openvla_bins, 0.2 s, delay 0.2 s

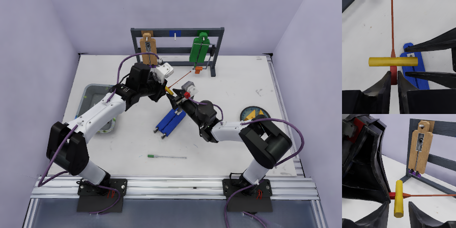R 2 -90 918, -66 -71 26, 75 -60 27, 33. L -33 -97 926, 62 -22 76, 66 66 -35, 10. Camera 966, -1 -46 -89

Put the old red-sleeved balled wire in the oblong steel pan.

128 128 128 128 128 128 96 128 128 128 128 128 128 0
